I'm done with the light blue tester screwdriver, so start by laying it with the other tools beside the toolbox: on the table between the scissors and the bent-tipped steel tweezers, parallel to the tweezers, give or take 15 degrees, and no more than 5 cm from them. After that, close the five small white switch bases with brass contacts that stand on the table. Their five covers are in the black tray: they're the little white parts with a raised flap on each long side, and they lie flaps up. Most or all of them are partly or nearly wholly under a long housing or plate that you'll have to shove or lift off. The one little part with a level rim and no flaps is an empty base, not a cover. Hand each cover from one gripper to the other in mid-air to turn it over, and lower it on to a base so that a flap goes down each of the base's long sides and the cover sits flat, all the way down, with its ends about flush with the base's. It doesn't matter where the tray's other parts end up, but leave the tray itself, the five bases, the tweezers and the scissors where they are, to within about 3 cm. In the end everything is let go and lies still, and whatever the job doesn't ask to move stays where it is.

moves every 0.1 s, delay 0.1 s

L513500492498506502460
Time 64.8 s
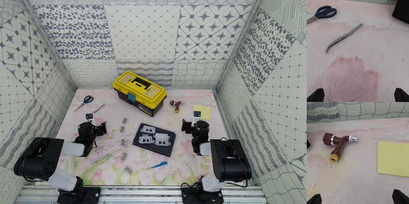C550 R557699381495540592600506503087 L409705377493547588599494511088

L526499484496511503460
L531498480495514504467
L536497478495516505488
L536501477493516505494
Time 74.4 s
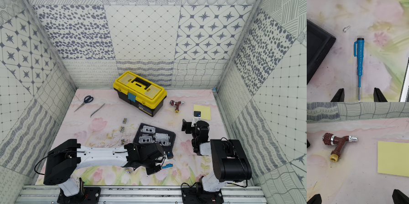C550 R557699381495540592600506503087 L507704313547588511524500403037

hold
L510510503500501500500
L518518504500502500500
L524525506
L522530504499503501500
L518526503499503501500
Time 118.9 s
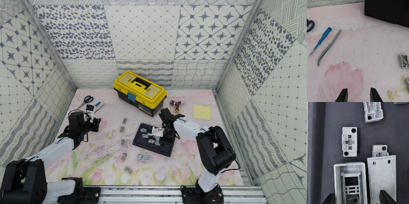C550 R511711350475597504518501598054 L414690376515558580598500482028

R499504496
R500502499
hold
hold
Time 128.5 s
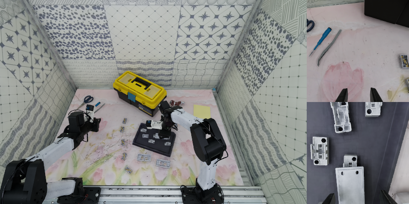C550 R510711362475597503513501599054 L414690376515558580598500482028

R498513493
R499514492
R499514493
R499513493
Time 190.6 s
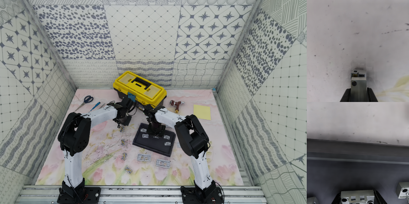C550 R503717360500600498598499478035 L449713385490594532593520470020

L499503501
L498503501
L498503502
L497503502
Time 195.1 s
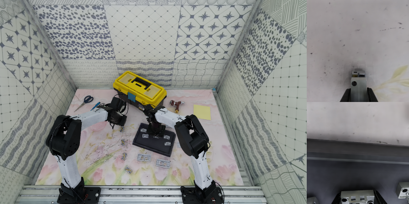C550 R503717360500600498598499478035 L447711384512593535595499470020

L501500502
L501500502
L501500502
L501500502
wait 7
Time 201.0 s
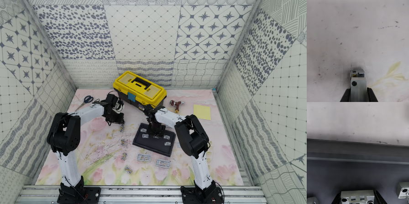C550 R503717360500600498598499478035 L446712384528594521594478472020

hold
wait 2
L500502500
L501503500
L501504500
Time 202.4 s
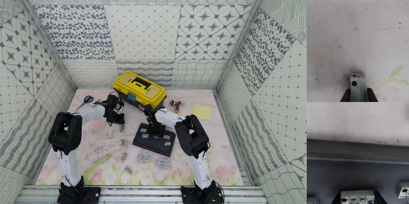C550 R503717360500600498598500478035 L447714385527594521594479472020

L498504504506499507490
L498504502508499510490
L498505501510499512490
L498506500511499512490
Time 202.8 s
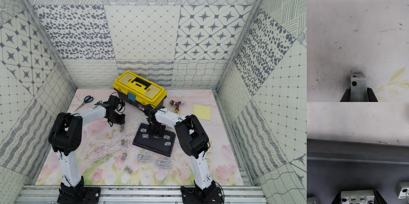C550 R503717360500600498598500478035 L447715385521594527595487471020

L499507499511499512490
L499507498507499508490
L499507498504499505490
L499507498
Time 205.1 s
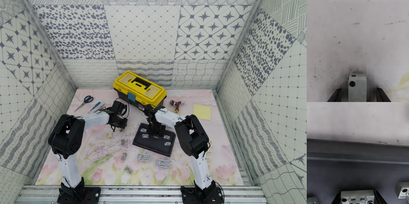C550 R503717360500600498598499478035 L447718383511593535596499471043

R497463500505495504500 L507461498500499491500
R495461500510490508500 L512457494500498484500
R492465501514486512500 L516457491500497477500
R491478500515483513500 L519465487499497474500
R489489500515482514500 L519476482496497472500
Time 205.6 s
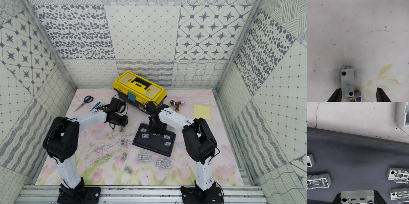C550 R503706359492599509599509488035 L451708382525590536595484474043

R485492503516481515500 L519480482495497471500
R482488506519481517500 L521477484496497470500
R480484508520480518500 L522472487498497469500
R479482509521480519500 L523470488500497469500
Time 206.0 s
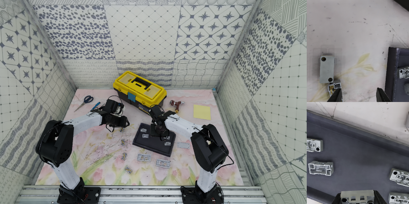C550 R502705357481597518598519504035 L455706376542585531591463480043

R478481510521480519500 L523469489500497469500
R479481510521480519500 L523468489500497469500
R479480510521480519500 L523467490500497468500
R479479509521479520500 L522466490501497468500
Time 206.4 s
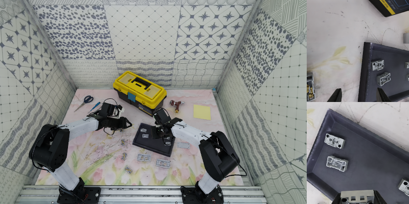C550 R500703357464589528592530525035 L461702371561573530579440486043

R479477508522479520500 L522465491501498468500
R478476507522479520500 L521464492502498468500
R478474506523479521500 L521462493502498468500
R478473506523478521500 L521461492503497468500
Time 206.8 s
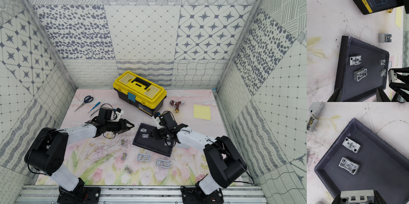C550 R497701357444576534580537547035 L467699366578554530558419495043

R479472505523478521500 L522459492503498468500
R478471505524478521500 L522457491504498468500
R479470503524478521500 L523455490505499468500
R480470501524478521500 L521457490505498468500
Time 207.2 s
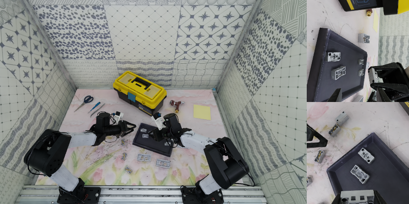C550 R494698358428560535564539566035 L472693362588533534534406501043

R481472500524478521500 L520460490504498468500
R482476499523478520500 L518463490503498469500
R485482498518482515500 L512466494504499476500
R486481496518482515500 L505468498506498484500
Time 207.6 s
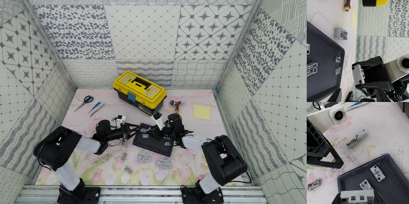C550 R491693359416544532549535580035 L478689359593513535512401506043

R487479495519481516500 L500473501507498490500
R488481494520480517500 L499482500506499495500
R489482493521479518500 L499489498504500497500
R489481492521479517500 L499493497503500498500
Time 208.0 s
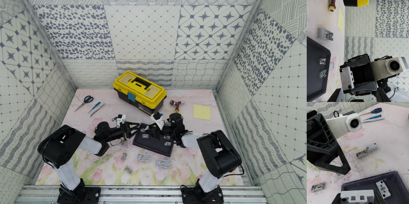C550 R488690359407527523530527591035 L478683359593503537502400503043

R490480491521480517500 L499494498
R492480492519483515500 L499496498
R492479493519484515500 L500497499
R493478495519484515500 L500498499
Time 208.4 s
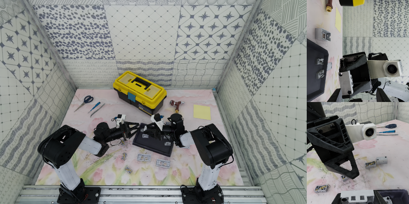C550 R486688358402513512514517598035 L478682359593501538500400502043

R494479496518485513500
R496482497514489510500
R498486496510492507500
R499491497506495505500
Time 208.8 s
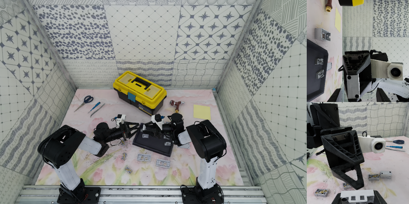C550 R484684357400503503503506600035 L478682359593501538500400501043

R499495498504496503500
R499497499503497502500
R499497499503497502500
R500498500
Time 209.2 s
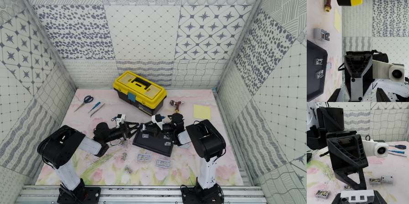C550 R484683357400502501501503600035 L478682359593500538500400501043

hold
hold
hold
hold
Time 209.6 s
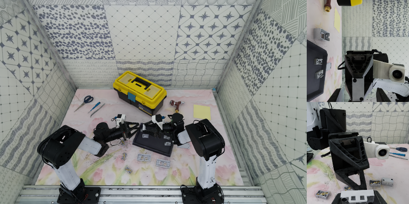C550 R484683357400500499499501600035 L478682359593500537500400501044

hold
hold
L505501500
L509501499
L512502499
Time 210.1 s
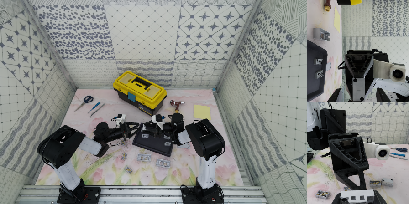C550 R484683357400500499499501600035 L479682358593500537500400501044

L510502502
L509502504
L506503506
L506502505
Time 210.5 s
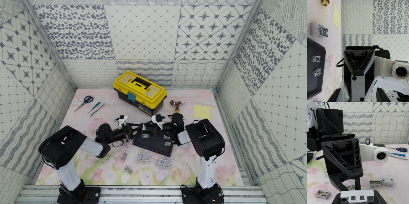C550 R484683357400500499499501600035 L482682356593500536500400501044

L506502505
L507502504
L505502505
L503502506
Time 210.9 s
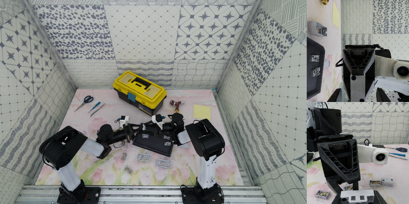C550 R484683357400500499499501600035 L484682355593501536500400501044

L501502507
L501502507
L502502506
L502502506
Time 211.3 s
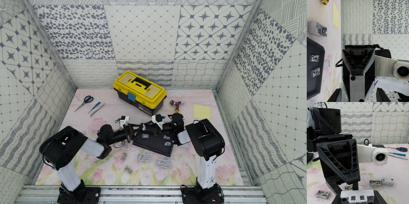C550 R484683357400501499499502600035 L484681356593500537500400500044

L501503505
L501505503
L500504502
L500502501
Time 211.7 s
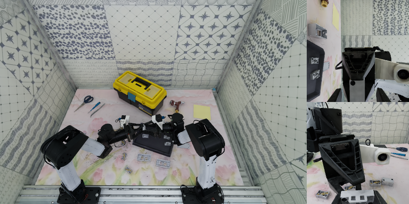C550 R484683357400501499499502600035 L484682357593501537501400501044

hold
hold
L500500500500500500468
L500500500500500500468
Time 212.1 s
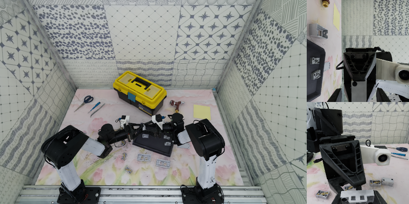C550 R484683357400501499499502600035 L484682357593501537501400501036

L500500500500500500482
L500500500500500500492
L500500500500500500492
L500500500500500500492
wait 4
R500500500500500500514
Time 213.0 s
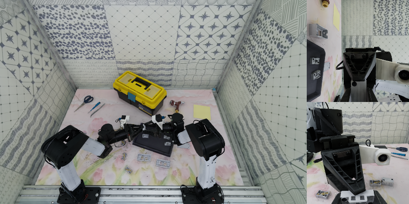C550 R484683357400501499499502600035 L484682357593501537501400501020

R500500500500500500513
R500500500500500500509
hold
hold
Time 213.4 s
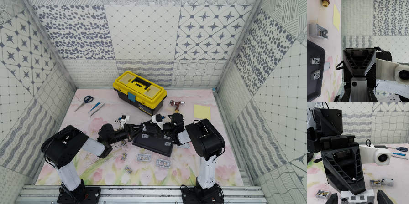C550 R484683357400501499499502600048 L484682357593501537501400501020

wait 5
R513502500496504496500 L489503501499501507490
R527505500493507493500 L477507502499501513490
R529507497489511489500 L475507503500502519490
R523507493488513486500 L478507502501504523490
R514512491486514484500 L485514498499506526490
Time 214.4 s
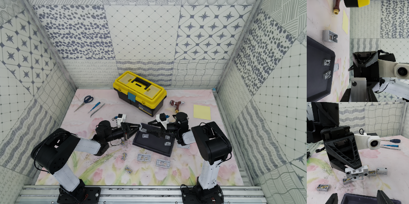C550 R491683358401507508508509599048 L479683360591512539512401500019

R513519490483515483500 L486522496496506528490
R513524490481516482500 L483526495495505529490
R514525489480516481500 L481526495495504530490
R513523489481515481500 L479523497496504530490
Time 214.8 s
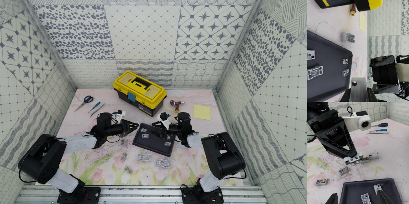C550 R495685358405523521526520594048 L476686361587534535537407499019

R514522488481515481500 L478521497496503530490
R514522488481516481500 L476520497497503530490
R514519489482516481500 L475520497497502530490
R514515491483516482500 L475520496497502530490
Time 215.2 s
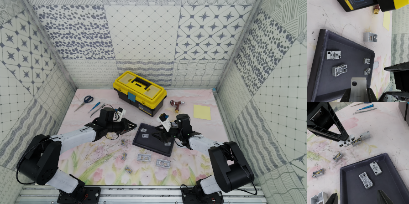C550 R500692355416546530547531583048 L471691363573559533564423497019

R515512493483517482500 L476521497496503530490
R515510493484517483500 L476523497496503530490
R515510492484517483500 L477524496495503530490
R516510491484517483500 L477522495495503531490
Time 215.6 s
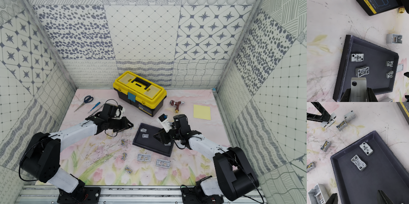C550 R504696353431564533564535568048 L465695366555577532582443496019

R516509492484518483500 L477520496496502531490
R517508491484518483500 L476518497497502530490
R517509491484518483500 L474518496497502530490
R517511490484518482500 L473517498496502531490
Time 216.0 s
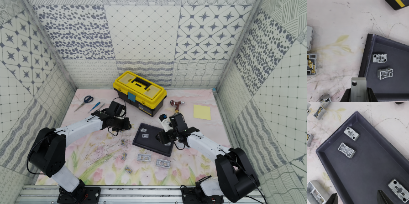C550 R507698352445577532578533553048 L461699367536588530593464493019

R518514490483518482500 L474516499497502531490
R518514489482517482500 L474515499497501531490
R519513488482517482500 L472515497497501531490
R519512488483517482500 L471513498497501531490
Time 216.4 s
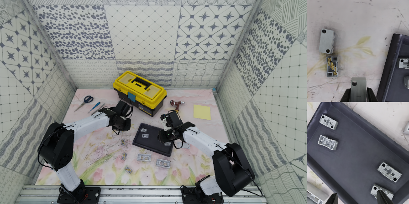C550 R511701351464590526590527534048 L457704369512595530599491491019

R518511486484517482500 L472511499498501530490
R515508487488513486500 L477507497498501523490
R514507487488512487500 L482503496498500516490
R513505488489511488500 L486500495498499510490
